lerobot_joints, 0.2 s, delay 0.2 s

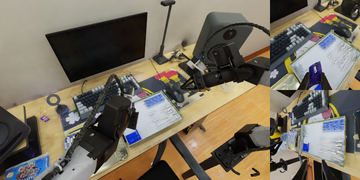R joints 2 64 50 -37 -36 24, 285 -292 200, 49 60 -64, 3 -74 -67, 27. L joints -58 108 79 -6 -9 -8, 315 -43 186, 58 -60 -55, -71 -70 2, 22. Camera 53 77 644, 56 -30 -77, -48 -88 0
{"right_j1.pos": 2.0, "right_j2.pos": 64.4, "right_j3.pos": 49.5, "right_j4.pos": -36.7, "right_j5.pos": -35.5, "right_j6.pos": 24.5, "right_grip.pos": 29, "left_j1.pos": -57.6, "left_j2.pos": 107.7, "left_j3.pos": 79.4, "left_j4.pos": -5.6, "left_j5.pos": -9.2, "left_j6.pos": -7.6, "left_grip.pos": 23}

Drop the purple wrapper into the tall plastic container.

{"right_j1.pos": 9.5, "right_j2.pos": 69.2, "right_j3.pos": 48.1, "right_j4.pos": -24.7, "right_j5.pos": -41.2, "right_j6.pos": 32.0, "right_grip.pos": 28, "left_j1.pos": -58.5, "left_j2.pos": 110.5, "left_j3.pos": 81.1, "left_j4.pos": -3.6, "left_j5.pos": -4.4, "left_j6.pos": -2.8, "left_grip.pos": 22}
